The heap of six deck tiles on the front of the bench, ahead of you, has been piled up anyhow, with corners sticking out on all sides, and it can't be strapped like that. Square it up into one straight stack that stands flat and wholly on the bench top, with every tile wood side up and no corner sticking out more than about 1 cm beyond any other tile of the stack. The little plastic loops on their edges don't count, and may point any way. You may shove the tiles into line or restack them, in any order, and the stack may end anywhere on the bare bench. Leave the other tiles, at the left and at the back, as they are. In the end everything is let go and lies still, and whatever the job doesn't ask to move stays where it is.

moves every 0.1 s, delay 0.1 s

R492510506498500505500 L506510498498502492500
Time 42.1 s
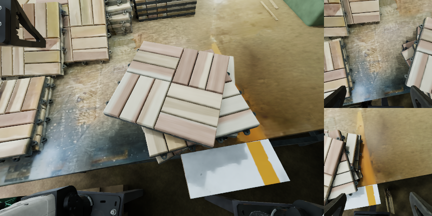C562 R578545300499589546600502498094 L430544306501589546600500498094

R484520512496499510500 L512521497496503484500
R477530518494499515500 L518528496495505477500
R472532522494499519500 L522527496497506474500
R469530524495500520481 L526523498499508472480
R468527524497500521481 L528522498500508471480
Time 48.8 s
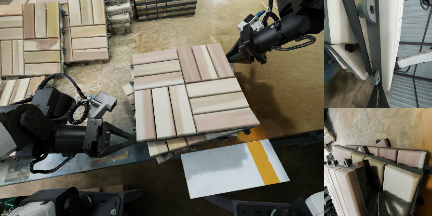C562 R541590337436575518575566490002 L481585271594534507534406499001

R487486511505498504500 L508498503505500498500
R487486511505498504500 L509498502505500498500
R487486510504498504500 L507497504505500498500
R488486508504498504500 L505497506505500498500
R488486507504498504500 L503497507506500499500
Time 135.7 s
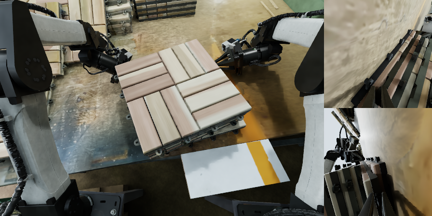C562 R538608349406533502533594489013 L473609337583555493555419520010

R473496499499496501500 L501490457483501500500
R472496498499495501500 L501491457483501500500
R473496498500495501500 L502491458483502500500
R476495498500496501500 L502491459483502500500
R476495498500496501500 L503491460482502500500
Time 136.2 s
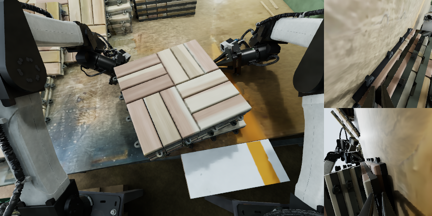C562 R537608349406533502533594489013 L472609336583555494555419520010

R479495498499496501500 L504491460482502500500
R481494498499496501500 L504491460482502500500
R482493498500496501500 L504491460482502500500
R500500500500500500500 L500500500500500500500
hold
R499500500
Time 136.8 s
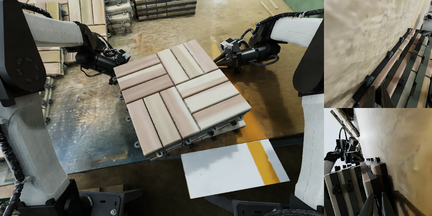C562 R536608349406534502533594489013 L472609336583555494555419520010

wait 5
R493498497499498501500
R485498495498497502500
R479497493496496503500
R473497490495495504500
R469496489494494504500
R465496488493494505500
R463496487493493505500
R460496487493493505500
R458495488493493505500
R455495489493493506500
R453495490493493506500
R452495491493493506500
R450495492494493506500
R450494492495492506500
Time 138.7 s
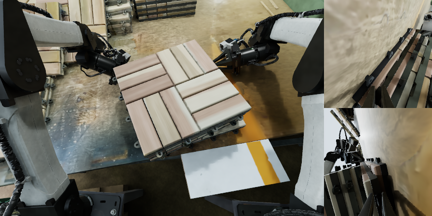C562 R535608349406533501533594489013 L472609336583555494555419520010

R450495492495493506500
R445495491494492506500
R449496491494493506500
R447495490495491506500
R450496491495492505500
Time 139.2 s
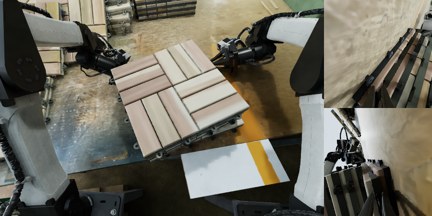C562 R533608350405532501532594489013 L472609336583555494555419520010

R455496490495493505500
R500500500500500500500
R500500500
R499500499
R499499499
